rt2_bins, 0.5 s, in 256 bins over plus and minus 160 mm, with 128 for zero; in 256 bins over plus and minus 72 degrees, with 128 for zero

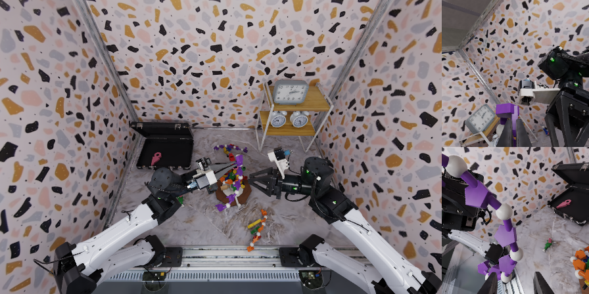R 171 -56 350, 23 96 -16, 80 -28 -53, 32. L 163 19 445, 21 -91 35, -73 -39 -57, 6. Camera -129 62 879, 64 -2 -77, 0 -100 2

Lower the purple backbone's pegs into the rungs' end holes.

0 134 137 130 129 126 126 165 128 128 129 128 128 128 255
